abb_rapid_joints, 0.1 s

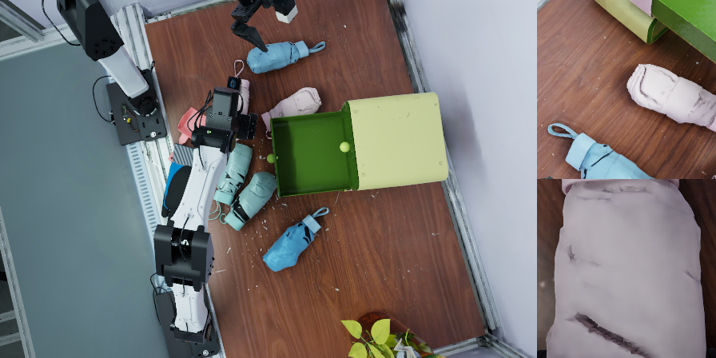R joints 66 136 108 -36 0 1, 229 204 21, 18 39 -90, 90 -43 0, 79. L joints 19 97 89 -65 41 67, 374 319 217, 42 -56 -71, -81 -59 -2, 87. Camera 269 -38 915, 1 6 -100, 97 -25 -1
T_ROB_R: MoveAbsJ [66.0,135.8,108.1,-36.2,0.4,0.7], vmax, fine, tool0;
T_ROB_R: g_MoveTo 79.0;
T_ROB_L: MoveAbsJ [18.9,97.3,88.8,-65.1,41.2,66.9], vmax, fine, tool0;
T_ROB_L: g_MoveTo 87.3;

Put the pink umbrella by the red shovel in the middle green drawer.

T_ROB_R: MoveAbsJ [66.3,140.0,112.0,-32.2,0.4,0.6], vmax, fine, tool0;
T_ROB_R: g_MoveTo 78.8;
T_ROB_L: MoveAbsJ [19.1,98.0,88.8,-65.4,41.3,66.3], vmax, fine, tool0;
